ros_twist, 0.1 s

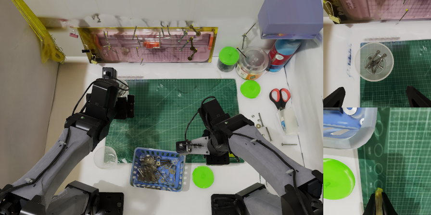R 156 -131 23, -3 9 -100, 100 4 -3, 10. L 310 166 89, 63 -2 -78, -4 -100 0, 91. Camera -7 -6 861, 35 3 -94, 2 -100 -3

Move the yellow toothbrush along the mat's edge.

right_twist: {linear: {x: -0.004, y: -0.003, z: 0.003}, angular: {x: 0.00, y: 0.00, z: 0.00}}
right_gripper: {position: 0.000}
left_twist: {linear: {x: 0.004, y: 0.000, z: -0.002}, angular: {x: 0.00, y: 0.00, z: 0.00}}
left_gripper: {position: 0.092}
